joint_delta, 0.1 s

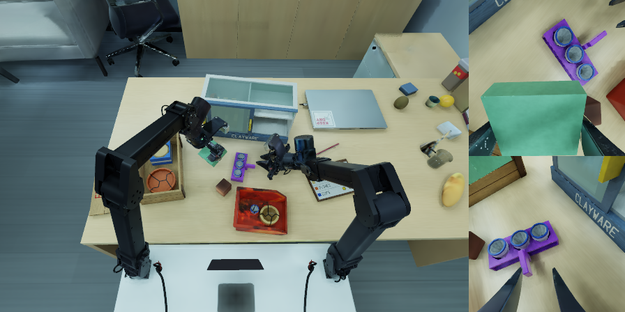R joints 15 99 46 11 -40 -19, 362 -89 61, 36 77 -53, 84 -51 -17, 31. L joints -25 109 94 -60 13 18, 364 93 108, 7 -33 -94, -71 -68 18, 76. Camera -113 30 866, 52 -2 -85, 0 -100 2

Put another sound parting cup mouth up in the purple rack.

R410594453701251377499 L476624621388356491486
